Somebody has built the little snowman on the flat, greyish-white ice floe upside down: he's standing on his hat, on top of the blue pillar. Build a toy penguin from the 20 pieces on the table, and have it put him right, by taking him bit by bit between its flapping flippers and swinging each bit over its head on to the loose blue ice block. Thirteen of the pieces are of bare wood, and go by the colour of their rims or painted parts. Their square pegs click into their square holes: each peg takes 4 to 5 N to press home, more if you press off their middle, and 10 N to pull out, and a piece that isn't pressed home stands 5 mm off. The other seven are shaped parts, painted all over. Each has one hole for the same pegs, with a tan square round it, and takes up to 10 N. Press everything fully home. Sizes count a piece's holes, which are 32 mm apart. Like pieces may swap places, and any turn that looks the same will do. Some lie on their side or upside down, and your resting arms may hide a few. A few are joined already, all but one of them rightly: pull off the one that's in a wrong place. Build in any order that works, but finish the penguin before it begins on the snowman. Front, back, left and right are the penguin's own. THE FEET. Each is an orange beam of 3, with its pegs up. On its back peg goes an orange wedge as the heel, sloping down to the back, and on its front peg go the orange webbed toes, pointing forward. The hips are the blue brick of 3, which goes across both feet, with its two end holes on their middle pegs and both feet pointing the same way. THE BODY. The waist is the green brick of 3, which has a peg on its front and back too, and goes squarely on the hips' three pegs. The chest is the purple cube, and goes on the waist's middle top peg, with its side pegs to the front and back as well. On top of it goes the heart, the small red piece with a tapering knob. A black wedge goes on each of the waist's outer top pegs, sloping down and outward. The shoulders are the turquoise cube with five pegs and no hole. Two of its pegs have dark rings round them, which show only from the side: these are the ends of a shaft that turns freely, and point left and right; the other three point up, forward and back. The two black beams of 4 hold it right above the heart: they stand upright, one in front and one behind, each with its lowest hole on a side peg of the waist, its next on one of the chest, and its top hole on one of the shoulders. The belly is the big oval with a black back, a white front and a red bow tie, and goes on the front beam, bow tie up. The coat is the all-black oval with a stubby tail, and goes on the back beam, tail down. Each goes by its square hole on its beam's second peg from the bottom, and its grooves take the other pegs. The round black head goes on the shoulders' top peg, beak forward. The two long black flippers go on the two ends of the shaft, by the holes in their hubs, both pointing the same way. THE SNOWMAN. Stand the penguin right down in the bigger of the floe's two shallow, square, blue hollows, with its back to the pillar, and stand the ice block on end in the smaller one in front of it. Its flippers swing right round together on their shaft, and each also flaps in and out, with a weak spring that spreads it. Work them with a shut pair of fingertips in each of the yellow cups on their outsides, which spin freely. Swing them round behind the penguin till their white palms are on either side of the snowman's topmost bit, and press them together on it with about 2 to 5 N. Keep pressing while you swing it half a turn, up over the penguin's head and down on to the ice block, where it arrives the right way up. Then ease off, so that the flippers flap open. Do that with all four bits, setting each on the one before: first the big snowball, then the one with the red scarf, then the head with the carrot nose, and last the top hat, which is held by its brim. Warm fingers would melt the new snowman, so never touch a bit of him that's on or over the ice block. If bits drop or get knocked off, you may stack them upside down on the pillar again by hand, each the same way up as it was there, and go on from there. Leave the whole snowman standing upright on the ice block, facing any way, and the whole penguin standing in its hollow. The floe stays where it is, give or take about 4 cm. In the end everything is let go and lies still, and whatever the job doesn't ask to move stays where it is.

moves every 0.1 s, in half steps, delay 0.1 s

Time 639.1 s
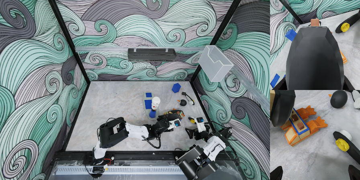C548 R605697334478562575596501527098 L563687344566533567547551428078

R515496503498502494500 L545382530501482404490
R515496503498502494500 L542386530501484404490
R515496503498502494500 L539388527501484404490
R515496503498502494500 L534396524501486406490
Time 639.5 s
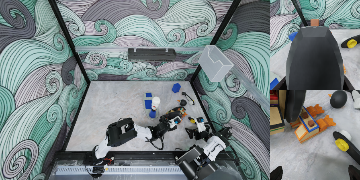C548 R606697334479562575596500527098 L569688348566519573565534432078

R511498501 L528402520501488409490
R507500499 L517408514503492421490
L508416509506494434490
L501420507507496447490
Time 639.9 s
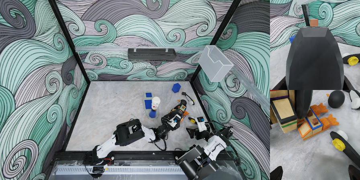C548 R607696335480563575596499527098 L575689350564506576575515436078

L501424504508498454490
L500428503509498458490
L498434501510498462490
L498438501510498465490
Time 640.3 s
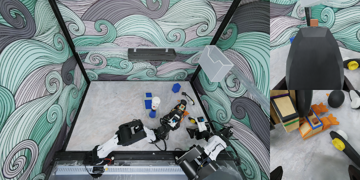C548 R607697335480563575596499526098 L575690351564502577577509437078

L498438501508500467490
L498438501508500469490
L498436501508500472490
L498436501508500472490
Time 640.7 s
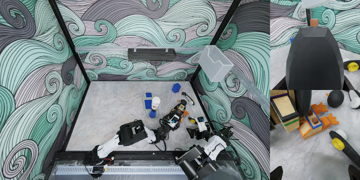C548 R607697335481564575597499526098 L575690351563499578577507437078

L498436501508500472490
L498436501508500472490
L498436501508500472490
L498436501508500472490
L498436501509500474490
L498436501507500475490
L499440498507500475490
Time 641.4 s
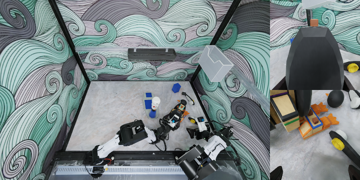C548 R607697335481564575597498526098 L575690351563498578578506437078

L499444498507500478490
L497446500507500478490
L496448501506500479490
L496448498506500479490
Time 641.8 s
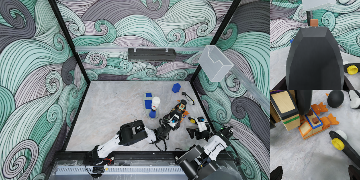C548 R607697335481564575597498526098 L575689351563497578578505437078

L496450498506500479490
L496450498507500481490
L496450501507500481490
L496450498507500481490
L496450498507500481490
L496450498507500481490
L494450500507500481490
L494450500507500481490
L496452498506500482490
L496456498507500483490
L496458498505500485490
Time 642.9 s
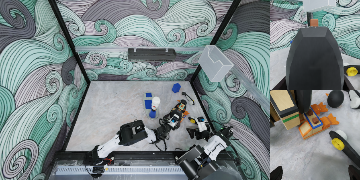C548 R607697335481564575597498526098 L575688351563495578578504437078

L497458500505500485490
L497458500505500485490
L496458498505500485490
L496458498505500485490
L496458498505500485490
L497458500505500485490
L496458498505500485490
L497462500504500486490
L497464500505500488490
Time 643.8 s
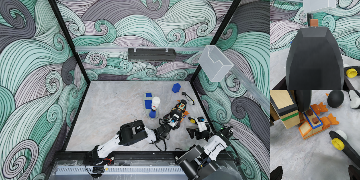C548 R607697335481564575597498526098 L575687351563494578578503437078

L497466500505500488490
L499466498505500488490
L499466498504500489490
L499468498504500489490
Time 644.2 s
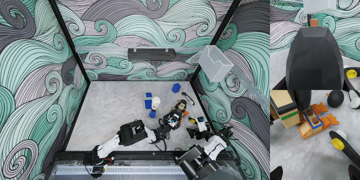C548 R607697335481564575597498526098 L575686351563494578578503437078

L497468500504500489490
L497468500504500489490
L497456500505500485490
L496444498507500481490
L496444498507500481490
L496448498507500483490
L497458500505500488490
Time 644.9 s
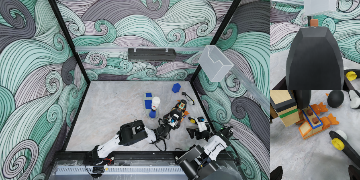C548 R607697335481564575597498526098 L575685351563492578578501437078

L499468498503500492490
L499474498502500493490
L499480498
L498480501502500496490
L498480501
L500480500
L500480497
L499480498
L499480498
L500480500
L500480500
L500480500
L499480498
L499480498
L500480500
L498480501
L498480501
L499472498503500492490
L497464497505500490490
L499464498505500490490
L497464500505500490490
L497470500503500492490
L499476498503500495490
L499480498
L499480498
L500480500
L498480501
L498480501
L499480498
L499480498
L499480498
L499480498
L499480498
L499480498
L498482501
L498484501
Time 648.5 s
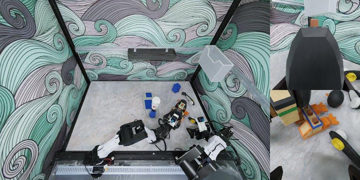C548 R607697335481564575597498526098 L575685351562491578578501437078

L500486500
L500488500
L500490500
L500490500
L502490499
L500490500
L500490500
L500490500
L500490500
L500490500
L500490500
L502492499
R507500505 L507488505500502497490
R513500509 L513484509500504497490
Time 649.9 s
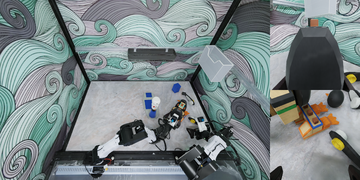C548 R607697335481564575597499526098 L575684351562489578578500437078

R532498522 L528478520500510497490
R549496532500502497500 L542478530500516500490
R543496529 L533496529500514506490
R542496527503502495500 L535512531497516508490
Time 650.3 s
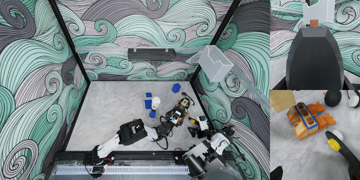C548 R611697337479564574597502526098 L579675354564483575576497435078

R537496524502502493500 L538532525495516512490
R538494525 L544536523495518512490
R532496522 L538542517495516512490
R526498517 L527562513493514514490
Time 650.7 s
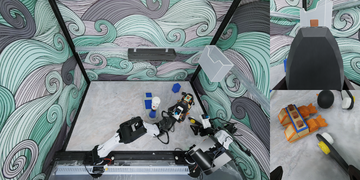C548 R617697340480564574597501525098 L584670358567480571572497431078

R520496514 L522574510492510515490
R517496514 L519578510492508512490
R513498512 L516572510492508512490
R509500508 L511564509492506509490
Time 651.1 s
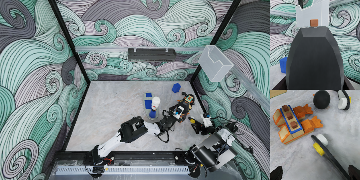C548 R619697342481564574597500525098 L586673359570482569570499428078

R505500506 L507558508494504508490
R504498505 L505556506494502505490
R504498505 L505552506494502505490
R504498505 L504544507494502505490
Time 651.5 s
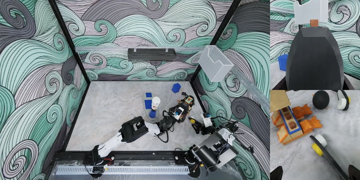C548 R620697342481564574597500525098 L587677359571484568569500428078

R503498503 L502534506494502502490
R504498505 L502530506
R503498503 L502530506
R503498503 L502530506
R503498503 L502530506
R503498503 L502530506
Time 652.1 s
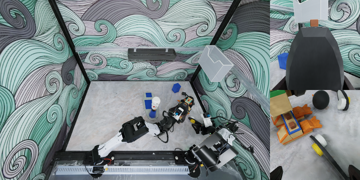C548 R620697342481564574597500525098 L587679359571485568569500428078

R503498503 L502528506
R503498503 L501522504
R503498503 L500510503
hold
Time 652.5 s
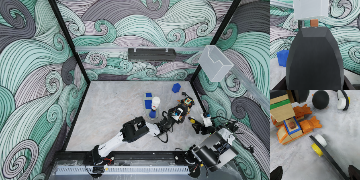C548 R620697342481564574597500525098 L587682360572487568569499427078

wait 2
L500508500
L500514503
L500520503501500502490
L498526504
L497524503
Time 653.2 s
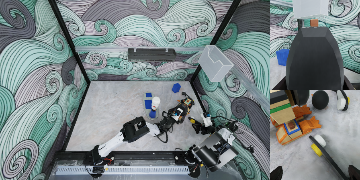C548 R620697343481564574597500525098 L587684360572488568569499427078

L498518501
L497508500
L499506498
L499506498
